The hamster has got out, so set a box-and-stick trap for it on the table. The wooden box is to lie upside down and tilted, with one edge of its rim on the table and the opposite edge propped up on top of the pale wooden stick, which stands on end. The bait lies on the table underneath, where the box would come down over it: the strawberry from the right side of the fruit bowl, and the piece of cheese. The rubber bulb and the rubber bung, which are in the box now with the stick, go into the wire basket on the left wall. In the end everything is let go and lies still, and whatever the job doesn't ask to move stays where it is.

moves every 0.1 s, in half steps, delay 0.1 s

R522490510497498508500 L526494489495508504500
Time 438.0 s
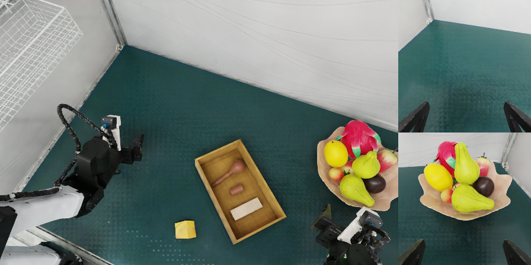C564 R591670274548542577585499447092 L443674336517543589599496484092

R542480521495496518500 L553490477492516506500
R581456545490492533489 L598476459485530511492
R606438567489488544489 L630460453482538514492
R611446578482482558487 L648456448478542520490
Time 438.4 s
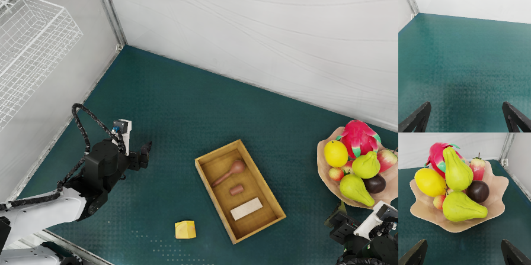C564 R601666278545548575584505446085 L453674330525550583596497472087

R599468576475476568493 L647472437474542525494
R576500582470472576489 L638494431469542529492
R561516584467472580492 L634508428466542532494
R534534581470474576490 L632520428464542533491
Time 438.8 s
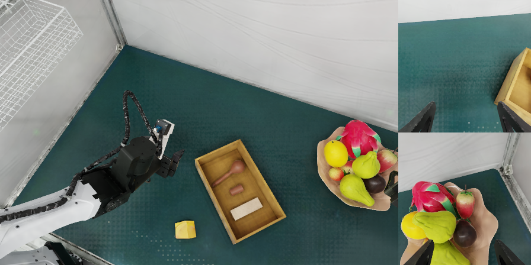C564 R626655295527561574583523450070 L481666321542559569585501448075

R514540572472478571494 L637522424466546532494
R488542547476484559495 L625522427469544529493
R477536532480488548500 L613520430470542526500
R467526504483492536500 L581518445477532521500
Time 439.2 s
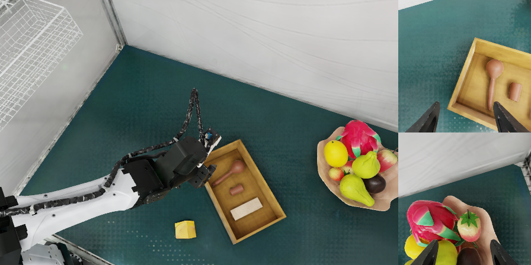C564 R636659311503572569579540454061 L505668311547574548570502428065

R468512492490496526500 L558514457482524519500
R472504486493498518500 L525512472489514514500
R479498492497498512500 L511506484493508510500
R485494496500498509500 L501502493496506506500
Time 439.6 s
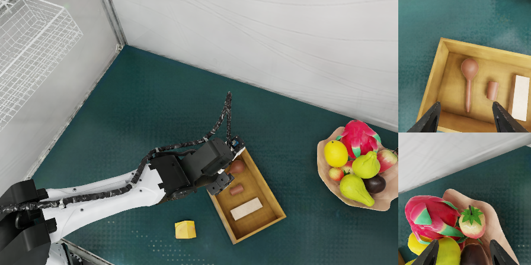C564 R634663311495576565576545453060 L514670305546581537561501421064

R488492499501498508500 L503498497
R491490500 L506496499
R495490502 L507494501
R496494502 L507494501
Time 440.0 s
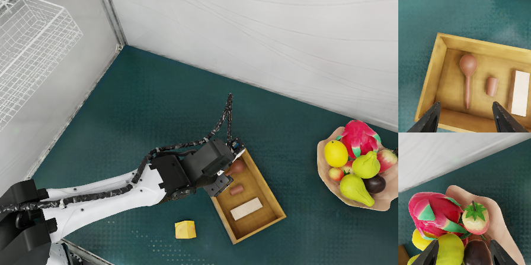C564 R632662310492576564575548453060 L514670304545582535560501420064

R498498501
R501500502
hold
hold
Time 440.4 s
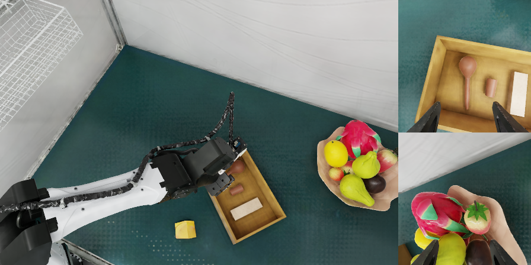C564 R632661310491576565574548454060 L514670305545582534559501420064

hold
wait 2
R502518499 L517520510
R503534497 L533542520500504500500
R503548497 L547562527
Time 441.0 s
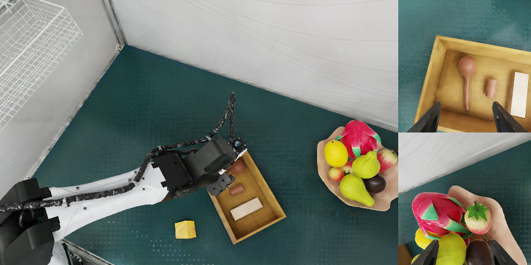C564 R632663310491576565574548454060 L516673305545583534559501419064

R503550497 L553568531501506497500
R504530505504500494500 L550552530502504495500
R509520509506500493500 L549536531505504491500
R506514515506500493500 L542522530504502489500
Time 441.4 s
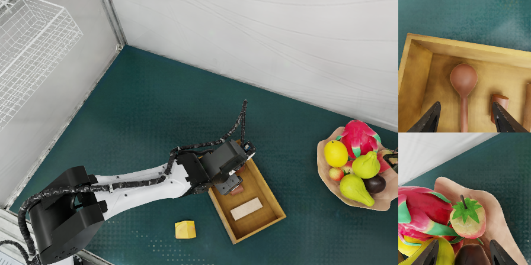C564 R631672310489577563573549452060 L522685308543585531557501418064

R505514517506500493500 L534518529504500489500
R504524518 L527518525503500492500
R501534517 L521518523504500494500
R497540517 L516514521504498494500
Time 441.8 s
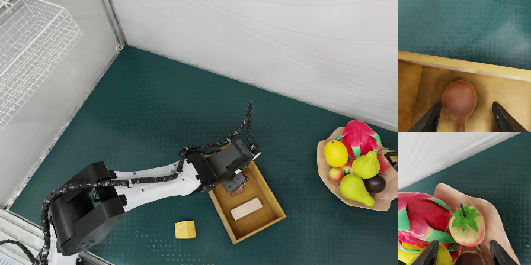C564 R633672312492575565574548454060 L527690310545584530556500417064

R495540518 L513510520504498494500
R493532518 L509506516
R497524519 L506504513
R500514515 L500502511
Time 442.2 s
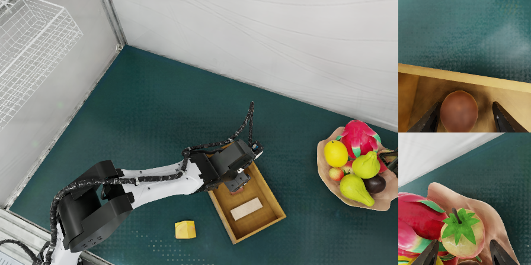C564 R632677313490576564574549453060 L529691312546583531556500417064

R504506514 L500502511
R503502512 L500502511
R502500510 L500502509
R501502508 L499500507
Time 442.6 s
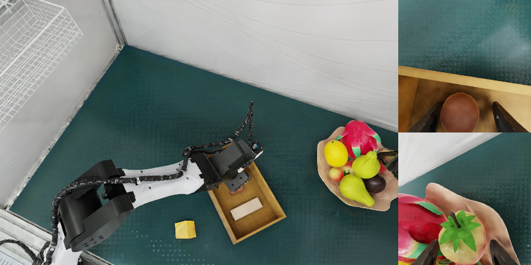C564 R632678314490576564573549453060 L529691312547583532556500417064

R501502508
R501504506
R502504504
R503504501
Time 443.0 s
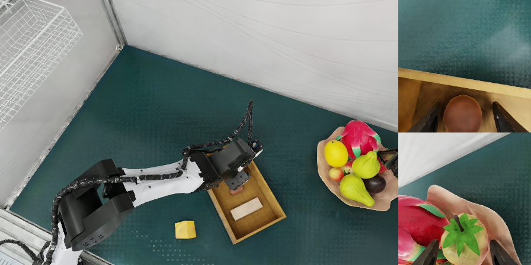C564 R632678315491576565574548454060 L529691313547582532556500417064

R504506498
R501506497
R501504497
hold
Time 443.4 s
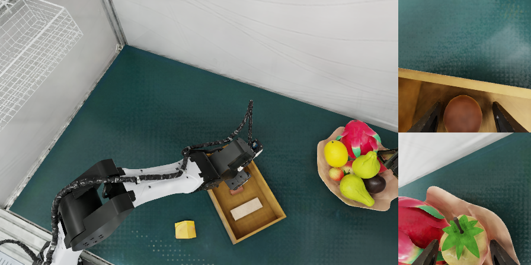C564 R632678315492576565575548454060 L529691313547582532556500417064

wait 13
R497502499498500501495 L500500500500500500495
R497502499498500501495 L500500500500500500495
R497502499498500501492 L500500500500500500492
R499502498498500501492 L500500500500500500492
R499500498500500500492 L500500500500500500492
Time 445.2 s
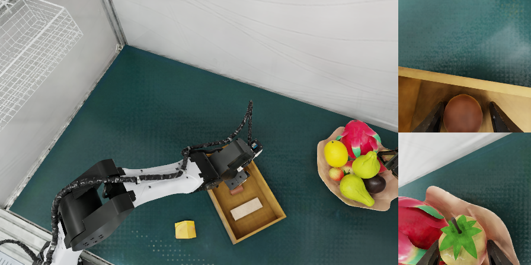C564 R632679315492576565575548453052 L529691313547582532556500417055

R500500500500500500492 L500500500500500500492
R500500500500500500492 L500500500500500500492
R500498500500500500492 L500500500500500500492
R500498500500500500495 L500500500500500500492
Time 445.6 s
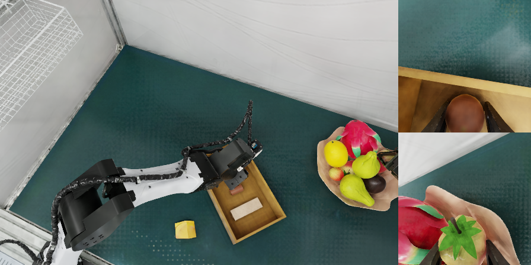C564 R632679315492576564574548453049 L529691313547582532556500417041

R500498500500500500495 L500500500500500500492
R503498501500500500506 L499500498500500500492
L500500500500500500492
L500498500500500500492
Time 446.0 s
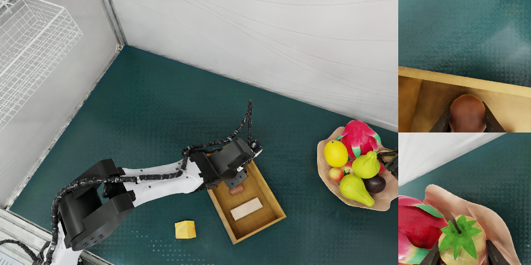C564 R632679315492576564574548453049 L529691313547582532556500417032

L500498500500500500492
L500498500500500500492
L500498500500500500495
L500498500500500500506
